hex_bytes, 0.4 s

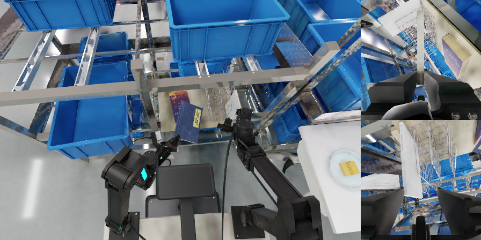R 243 816 334, 4 62 79, -97 -16 18, 48. L -12 881 277, 60 17 78, -49 85 19, 11. Camera 979, 0 92 38, 100 0 0

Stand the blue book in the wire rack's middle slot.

8759006E2A07A52A0472191373771F937930B3BFFF
